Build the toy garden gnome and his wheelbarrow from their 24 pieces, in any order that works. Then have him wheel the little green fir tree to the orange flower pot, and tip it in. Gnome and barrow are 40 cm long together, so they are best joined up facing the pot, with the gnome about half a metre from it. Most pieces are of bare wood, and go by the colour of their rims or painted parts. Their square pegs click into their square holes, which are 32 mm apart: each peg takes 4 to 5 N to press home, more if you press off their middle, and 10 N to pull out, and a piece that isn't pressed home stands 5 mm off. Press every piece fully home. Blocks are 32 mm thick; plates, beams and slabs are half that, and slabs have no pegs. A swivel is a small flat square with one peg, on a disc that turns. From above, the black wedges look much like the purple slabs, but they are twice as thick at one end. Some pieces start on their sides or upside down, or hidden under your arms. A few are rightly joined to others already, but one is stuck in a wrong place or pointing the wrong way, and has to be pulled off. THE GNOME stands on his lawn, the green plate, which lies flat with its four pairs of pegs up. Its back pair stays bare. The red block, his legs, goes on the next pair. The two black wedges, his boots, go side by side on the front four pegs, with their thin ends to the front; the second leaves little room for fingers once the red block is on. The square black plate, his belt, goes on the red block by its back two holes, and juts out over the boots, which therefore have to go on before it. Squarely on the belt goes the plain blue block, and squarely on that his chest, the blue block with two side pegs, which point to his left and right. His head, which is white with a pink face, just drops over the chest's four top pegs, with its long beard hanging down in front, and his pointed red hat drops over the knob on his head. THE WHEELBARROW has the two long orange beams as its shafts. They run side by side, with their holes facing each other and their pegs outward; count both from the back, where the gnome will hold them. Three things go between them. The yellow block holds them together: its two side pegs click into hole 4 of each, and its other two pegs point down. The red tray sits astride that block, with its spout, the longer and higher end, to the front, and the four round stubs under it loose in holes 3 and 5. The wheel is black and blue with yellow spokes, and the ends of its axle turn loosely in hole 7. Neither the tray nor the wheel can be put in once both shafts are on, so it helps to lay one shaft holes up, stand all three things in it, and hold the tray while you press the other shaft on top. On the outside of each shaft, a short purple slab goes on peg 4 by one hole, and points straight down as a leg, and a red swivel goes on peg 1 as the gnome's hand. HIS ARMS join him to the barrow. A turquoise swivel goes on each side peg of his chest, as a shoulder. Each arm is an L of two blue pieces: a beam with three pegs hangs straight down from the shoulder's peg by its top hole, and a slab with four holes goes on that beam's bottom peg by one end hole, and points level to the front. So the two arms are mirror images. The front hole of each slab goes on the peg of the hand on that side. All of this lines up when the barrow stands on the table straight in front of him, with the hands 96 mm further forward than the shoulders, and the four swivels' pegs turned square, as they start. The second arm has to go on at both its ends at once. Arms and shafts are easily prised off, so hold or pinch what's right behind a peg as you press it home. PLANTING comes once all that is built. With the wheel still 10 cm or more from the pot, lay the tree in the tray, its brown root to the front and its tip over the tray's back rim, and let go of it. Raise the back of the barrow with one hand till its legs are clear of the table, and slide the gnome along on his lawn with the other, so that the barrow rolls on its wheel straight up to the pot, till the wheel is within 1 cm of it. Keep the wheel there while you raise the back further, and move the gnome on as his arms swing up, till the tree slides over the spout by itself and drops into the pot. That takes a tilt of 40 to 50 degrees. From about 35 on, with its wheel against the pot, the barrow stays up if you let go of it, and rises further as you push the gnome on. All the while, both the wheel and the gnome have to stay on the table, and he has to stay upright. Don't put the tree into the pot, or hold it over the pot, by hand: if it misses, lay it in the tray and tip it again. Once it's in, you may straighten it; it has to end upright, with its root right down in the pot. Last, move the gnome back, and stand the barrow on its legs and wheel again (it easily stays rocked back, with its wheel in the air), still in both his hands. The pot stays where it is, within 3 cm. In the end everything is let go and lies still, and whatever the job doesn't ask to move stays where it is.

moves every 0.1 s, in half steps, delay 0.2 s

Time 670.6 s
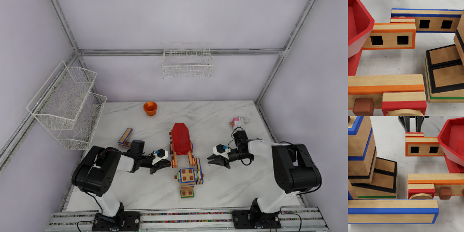C549 R549699349408539496494497600011 L502706346592538506506501400012

R487524506497496504500
R484526504495498505500
R488518500495498505500
R481510494493498505500
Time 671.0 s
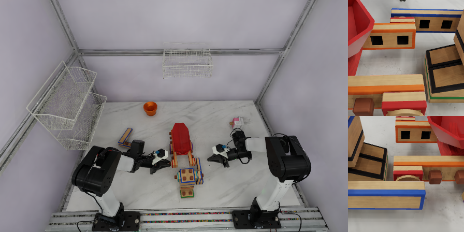C549 R550704352408539496494496600000 L502706346592538506506501400012

R478506489490500503500
R476506487488500504500
R478508483486500504500
R480508482486502504500
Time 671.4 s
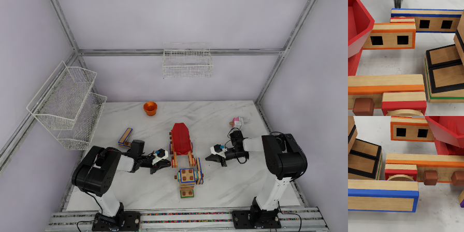C549 R548706354408538496493493599000 L502706346592538506506501400012

R479510480486502502500
R483510480486502502500
R490506483486500502500
R496504486488500502500
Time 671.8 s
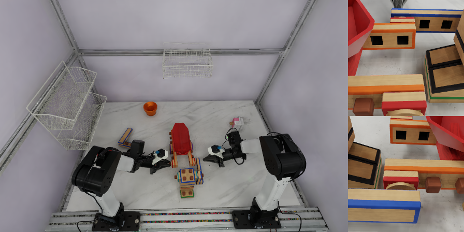C549 R545707354407538496493494600000 L502706346592538506506501400012

R498504484488500502500
R498504484486500502500
R498504484486500502500
R498504482486500502500
R498504482486500502500
R498504482486500502500
R498504482486500502500
R498504482486500502500
R498504482488500502500
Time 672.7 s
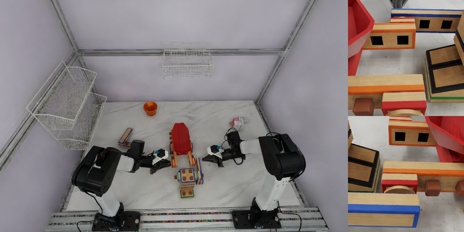C549 R544707354407537496493494600000 L502706346592538506505501400012

R498506484488500500500
R498506484490500499500
R498506482490500499500
R498506484490498501500
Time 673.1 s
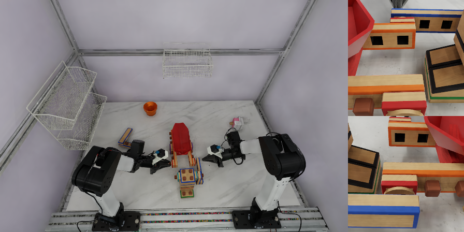C549 R544707354407537496494495600000 L502706346592538506505501400012

R498506484490498501500
R498506484492498501500
R498504484492500499500
R498504484492500499500
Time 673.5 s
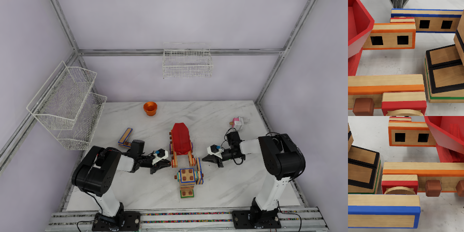C549 R544707354407537496494496600000 L502706346592538506505501400012

R498504484492498501500
R500504484492498501500
R500502486492498501500
R500502486492498499500
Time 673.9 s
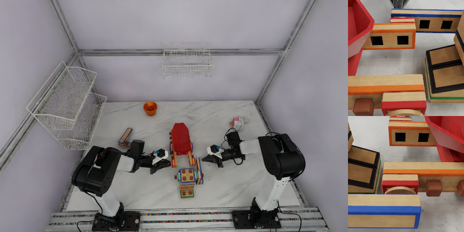C549 R544707353407537496494496600000 L502706346592538506505501400012

R500502486492500501500
R498502486494500501500
R490498483494496503500 L504496499502502498490
R483494480493494505500 L510494497503504496490
R477492479493494507500 L512492496505506495490
R477490481493494507500 L513492494505508493490
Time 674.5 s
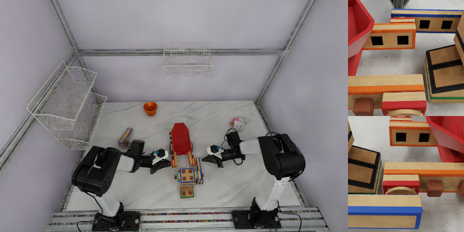C549 R543707353407537495493496600000 L502706346592538506505502400012

R482490482495496507500 L515492492503508494490
R484490482495496507500 L515492490503510494490
R479488480495494507500 L517492488503512492490
R475486477495492509500 L521490487505512491490
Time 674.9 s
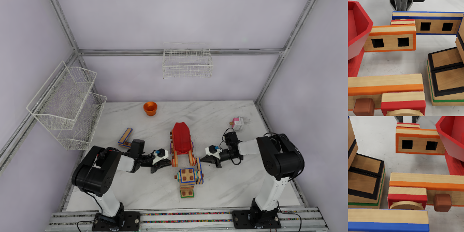C549 R541707352406535493491496600000 L502705347593537506505504400012

R477486477495492509500 L521490487503512492490
R481486476495492507500 L518492486503512492490
R483488476495492507500 L518492486503512492490
R483488476495492507500 L518492486503512492490
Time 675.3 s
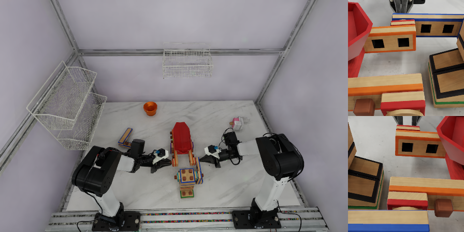C549 R540706352406534493492496600000 L503705347593537507505505400012

R483488476495492507500 L518492486503512492490
R483488476495492507500 L518492486503512492490
R483488476495492507500 L518492486503512492490
R483488476495492507500 L518492486503512492490
R483488476495492507500 L518492486501512492490
R491492481495496505500 L514498486499510494490
R498496484496498501500 L511502489499508496490
R504500485 L507506489498506496490
R504500485 L507506489498506496490
R509502489494500499500 L505510489496504499490
R513504490494502497500 L501512490494502499490
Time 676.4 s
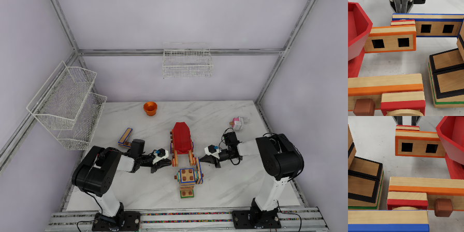C549 R540706352406534494492496600000 L503705347593537507505506400012

R515506494493504495500 L499516492494502501490
R518508496493504495500 L495520493492500501490
R518508498495504495500 L495520493492498503490
R514508496495502495500 L495520493492500503490
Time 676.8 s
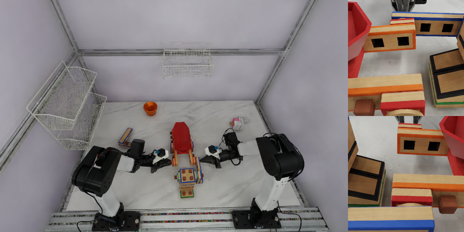C549 R541707352406534493492497600000 L503705347593537507505506400012

R509508495497502494500 L497520490492500503490
R507506495497500494500 L495520491492500503490
R506506497 L495520491492500503490
R506506497 L495520491492500503490
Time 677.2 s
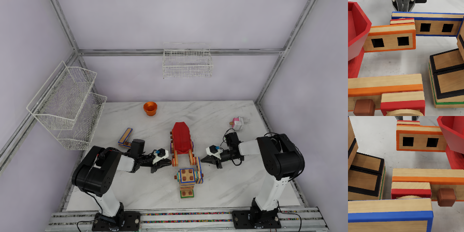C549 R542707352406535494493498600000 L503705347593537507505506400012

R506506497 L497520490492500503490
R506506499 L497520490492500503490
R506506499 L497520490492500503490
R506506499 L497520490492500503490
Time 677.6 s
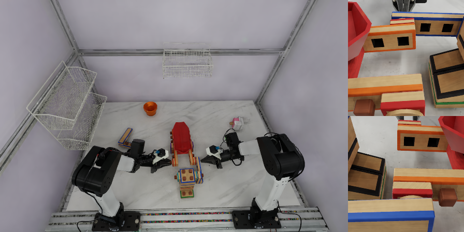C549 R542707352406535494492498600000 L503705347593537507505506400012

R506506499 L497520490492500503490
R506506499 L497518492492500503490
R506504499 L497512494494498501490
R504504499 L498508496
R504504501 L498508498
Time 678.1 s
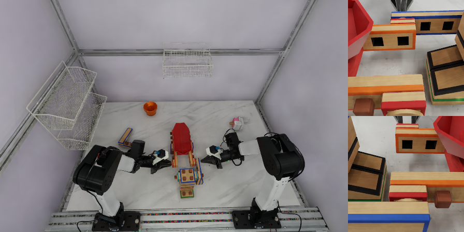C549 R542707352407535494492498600000 L502707347593537506505504400012

R504504501 L498506498
R504504501 L498506498494498503490
R504504501 L498506496
R504504501 L498506496494498503490
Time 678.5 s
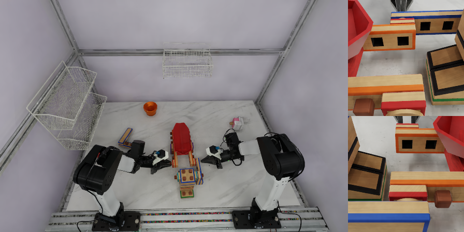C549 R542707352407535494492498600000 L502707347593537506505505400012

R504504499 L498506498494498503490
R504502499 L498506498494498503490
R504502499 L498506498494498503490
R504502499 L498506498494498503490
L498506498494498503490
L498506498494498503490
L498506498494498503490
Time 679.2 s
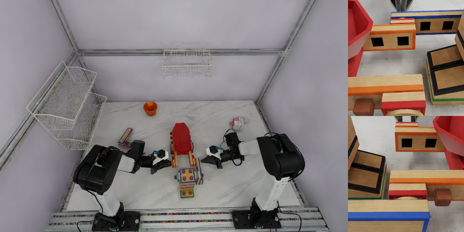C549 R542707352407536494493499600000 L502707347593537506505505400012

L498506498
L498506498
L498504500
L498504500
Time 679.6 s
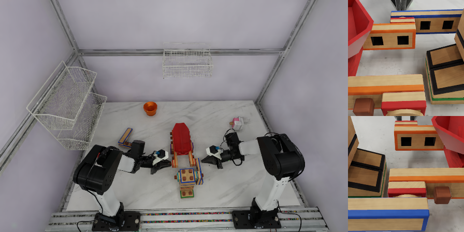C549 R543708352407536494493499600000 L502707346593537506505504400012

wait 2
R522484501 L498504500498500500526
R547468504 L498504500498500500526
R542470501 L500502500498500500520
R523478489
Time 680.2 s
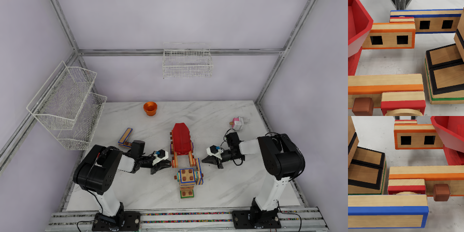C549 R544707353407537494494499600000 L502707346592538505504502400026

R503490475496494502500 L501500506
R495494478497494504500 L501500506
R494494485499496504500 L489490509506498501500
R495494489 L477482511508498501500
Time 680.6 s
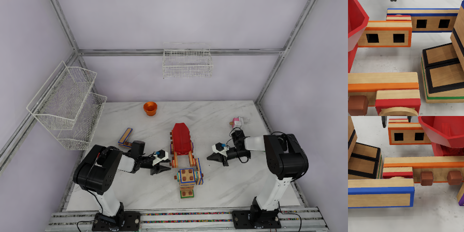C549 R550705354407538496495498600000 L502707345592538504504500400037

R495494491 L466472520509498507500
R493494491 L460462533511496511500
R495494491 L466472553511496525500
R495494491 L471492560509494539500
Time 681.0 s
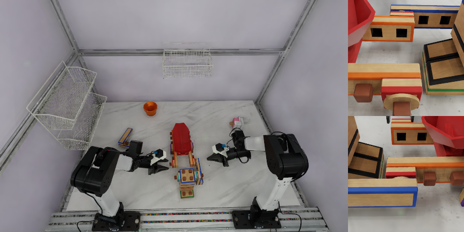C549 R550705354407538496494497600000 L499706347592539505506500400037

R493494491 L470514564505494552500
R493494491 L462528563501492558500
R495494491 L453538556498492563519
R493494491 L446546549496492565519
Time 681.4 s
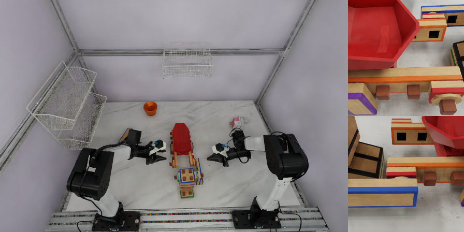C549 R550705353407538496494497600000 L496700357585551510507507401037

R493494491 L441542542496496565509
R493494491 L439538540496500565500
R493494491 L436534534496502565500
R493494491 L433530531496504565500
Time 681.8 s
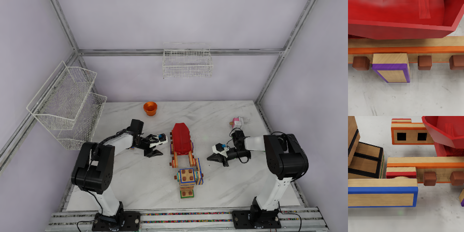C549 R550705353407538496494497600000 L490703367569572512508508401055

R495494491 L430526523494508565500
R495494493 L426522522494510565500
R497494492 L424516518494512565500
R497494492 L421514512492512566500
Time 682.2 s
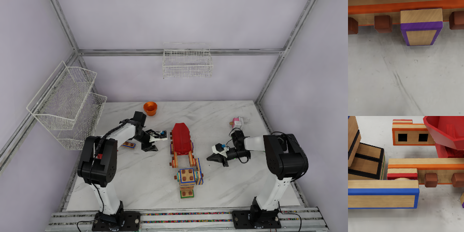C549 R549704353407537495494497600000 L482705373547588509503509400055

R497496494 L420508508490514566500
R497496494 L418504507490516564500
R497496492 L418500505488518564500
R497496492 L415496501486520564500
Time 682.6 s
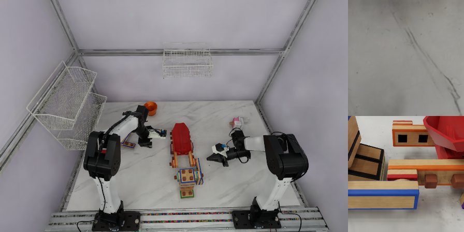C549 R549704353407537495493497600000 L472704378520598505494506400055

R497496494 L417490501486522564500
R497496494 L417486497484524563500
R497496494 L417482497484524563500
R497496492 L419480496483524559500
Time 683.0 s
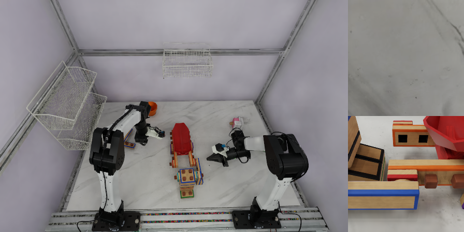C549 R549704353407537495493497600000 L464702380498600500486500401055

R497496494 L435486494486520548500
R497496494 L441492494485518542500
R499496494 L447496495487516540500
R499496494 L455498498490514534500
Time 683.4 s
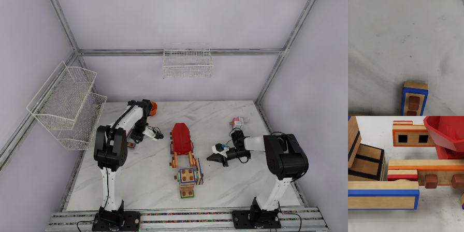C549 R549704353407537495493497600000 L456700380477597496478490403055

R497496494 L462504499491512527500
R497496494 L467506498495508521500
R497496494 L470512500496506519500
R497496494 L469516498496506517500
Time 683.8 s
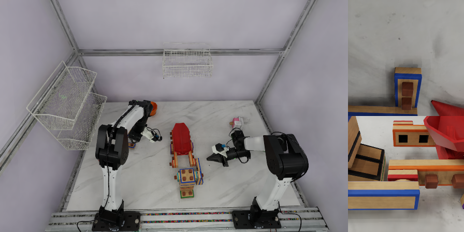C549 R549704353407537495493497600000 L452700380468594493474484405055

R497496494 L469520498496504517500
R497496494 L474518499496504515500
R497496494 L478514503498504514500
R499498494 L478512503498504512500
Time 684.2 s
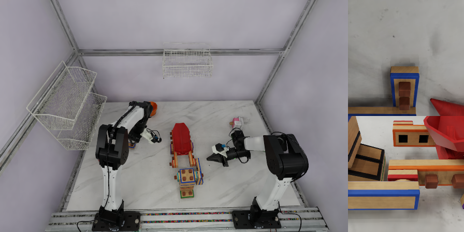C549 R549704353407537495493497600000 L451701379465593493473482405055

R499500496 L480512501498502512500
L480510501498502512500
L480510499498502512500
L480510499498502512500
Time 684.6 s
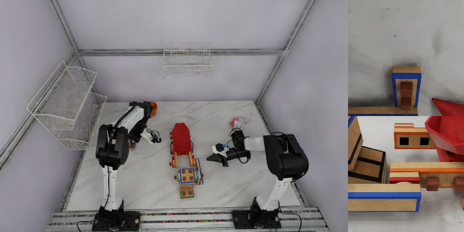C549 R549704353407536495493497600000 L450701380465593493472483406055

L480510499498502512500
L480508501498502512500
L480508501498502512500
L484508500497502510500
L486506500497502508500
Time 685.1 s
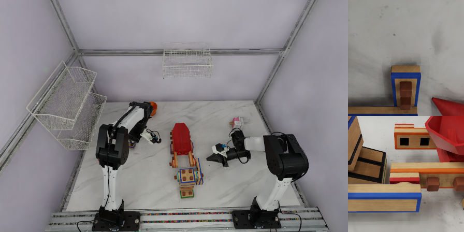C549 R549704353407536495493497600000 L450702380463593493472482406055

L486506500497502508500
L488506500497500506500
L490504499
L492502499
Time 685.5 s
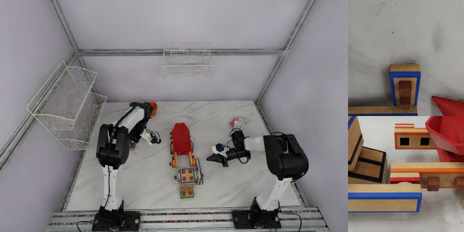C549 R549704353407536495493497600000 L449702380462592493472481406055

L492500499
L490500499
L490500499
L492500499
L492500499
L492500499
L490500499
L492500499
L492500499
L492500499
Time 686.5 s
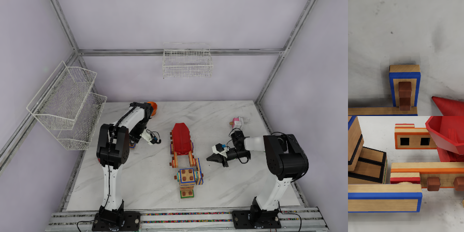C549 R549704352407536495493498600000 L449702380461592492472480406055

L494500499
L486520498501500504500
L480538499
L478544499501502506500
L478538505504502503500
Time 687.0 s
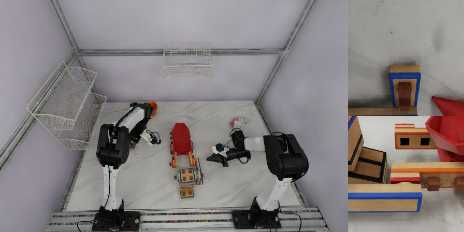C549 R549704352407536495493498600000 L448704379460591492472480406055

L483532510506502503500
L487528508
L489522509
L491514509
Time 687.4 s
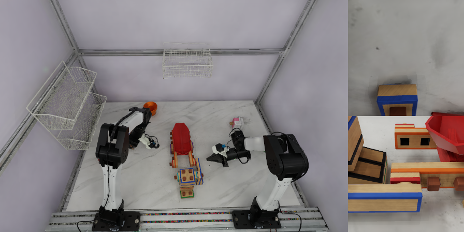C549 R549704352407536495493498600000 L446710378459591492472479406055

L491514507
L489516505
L488522502
L488524500
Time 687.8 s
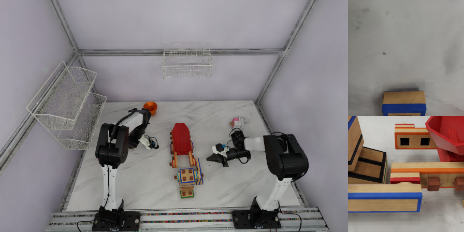C549 R549704352407536495493498600000 L445712379460591494472481406055

L490516499
L492510501
L494504503
L494502503
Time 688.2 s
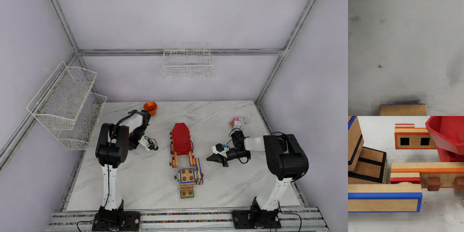C549 R549704352407536495493498600000 L444715379459591493472481406055

L494502501
L494502501
L494502501
L494502501
L494502501
L494502501
L494502501
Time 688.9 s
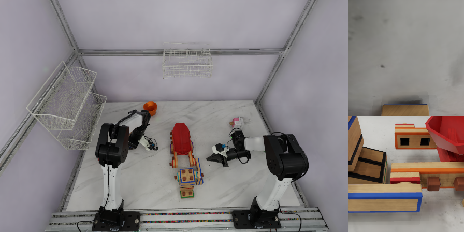C549 R549704352407536494493498600000 L444715379459591494472481406055

L496502499
hold
hold
hold
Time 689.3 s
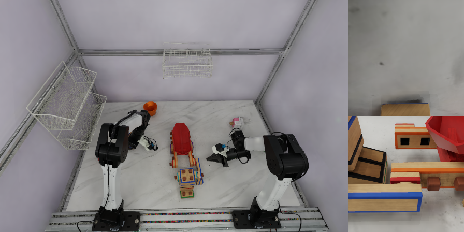C549 R549704352407536494493498600000 L443715379458591494472481406055

L502500500500500500460
L502500500500500500460
L502500500500500500464
L502500500500500500470
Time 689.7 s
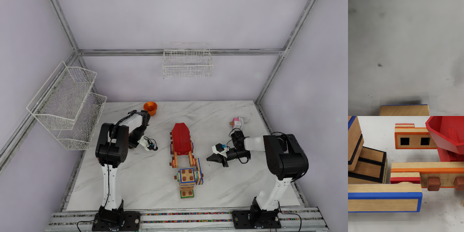C549 R549704352407536494493498600000 L443716379458591494472481406033

L502500500500500500470
L502500500500500500470
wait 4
R491474489499498496540 L500490500
R479446480499496494540 L500482500
R470422472501494490540 L500472500
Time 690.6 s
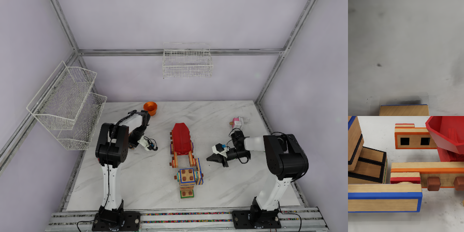C549 R549704352407536494493498600008 L443715379458591494472480406030

R475434479503496490540 L500472500
R474426469500498486540 L504446498501498496490
R468418458499500480522 L507424495503496492490
R465412444501500480506 L518422486506492481490
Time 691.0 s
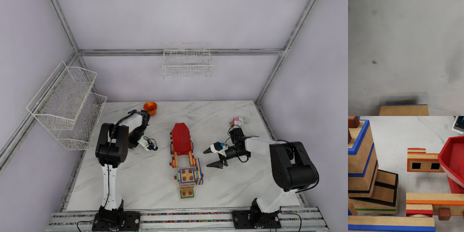C549 R545694348408537491490499599074 L443715378458590492472479406030

R466420442504504481500 L527426476509490475490
R475440447500508482500 L532434468510486468490
R487472465498510482500 L525452473507488475490
R488488467498512486500 L532464464506486467490
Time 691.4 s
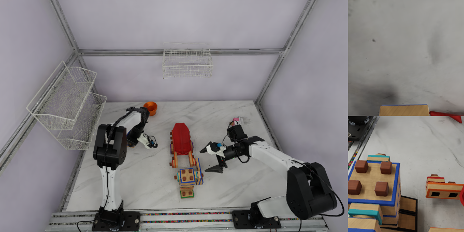C549 R538680338410542489486498599088 L445708377464593493472482406030

R487498463500514488500 L541470456507482459490
R475512461505512491500 L552466449510480450490
R466516474511512495500 L561458458515478446490
R472510502512512498500 L570456463517478443490
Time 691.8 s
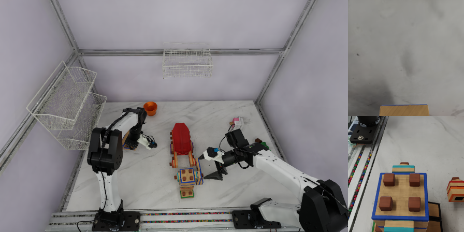C549 R536678328413547487488504599088 L449706370477597490476484404030

R483500522514514500500 L572460465515478442490
R490484536519512504500 L574462464512480440490
R492482529519508504500 L574462464512480438490
R495484523517506504500 L576460464514482438490
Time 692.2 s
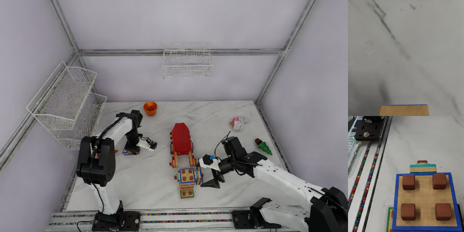C549 R533682323414550488490507599088 L457703361501600492484492402030

R495484523516506502500 L578456464514482436490
R495486521516504502500 L578454466514484436490
R497486521516504502500 L576452466514484436490
R497486521516504502500 L576452464512486434490
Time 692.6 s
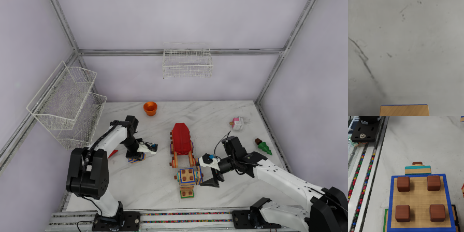C549 R532682324414550489491506599088 L466701351529595495492497400030

R495486521516504502500 L574450462512488434490
R495484521519504504500 L572450463511490432490
R495484521517504504500 L570450461511492432490
R495484521516504502500 L567448459511492432490
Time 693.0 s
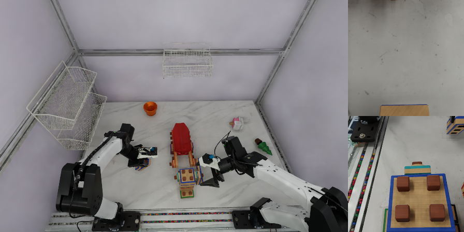C549 R532682324414550489491506599088 L473699343550587498498499400030

R496486519516504502500 L565446459511494430490
R496486519516504502500 L561448458511496430490
R496486519516504502500 L554448463512498434490
R496486519516504502500 L543450474513500446490
